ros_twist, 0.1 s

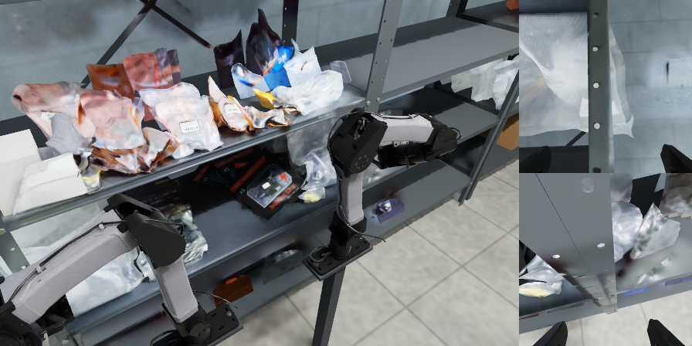R 106 -480 197, 78 -13 -60, -22 -97 -7, 65. L 105 510 218, 83 2 -56, 0 100 4, 92. Camera -467 357 856, 66 -43 -61, -55 -84 0

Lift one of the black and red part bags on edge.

right_twist: {linear: {x: 0.039, y: 0.220, z: -0.108}, angular: {x: 0.77, y: 0.03, z: -0.80}}
right_gripper: {position: 0.065}
left_twist: {linear: {x: 0.000, y: 0.000, z: 0.000}, angular: {x: 0.00, y: 0.00, z: 0.00}}
left_gripper: {position: 0.092}
